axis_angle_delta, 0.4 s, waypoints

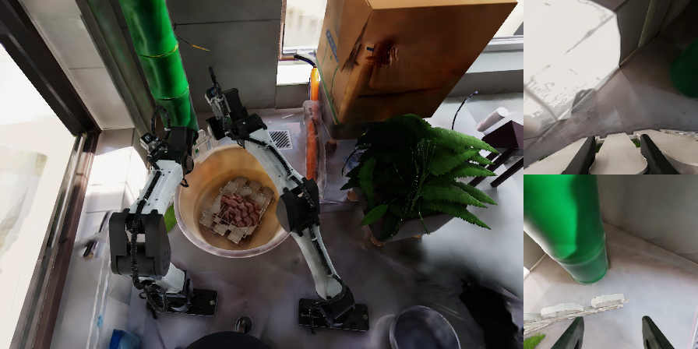R 519 182 218, 59 52 -62, 66 -76 0, 50. L 357 334 170, 37 59 -71, 84 -55 -1, 38. Camera -149 -14 961, 54 4 -84, 9 -100 1

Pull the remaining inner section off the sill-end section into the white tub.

right position: 0.2 0.0 0.4; rotation: 0.57 -0.80 -0.16 1.1; gripper: 5.0
left position: 0.3 -0.1 0.1; rotation: -0.98 -0.13 0.16 0.4; gripper: 2.5
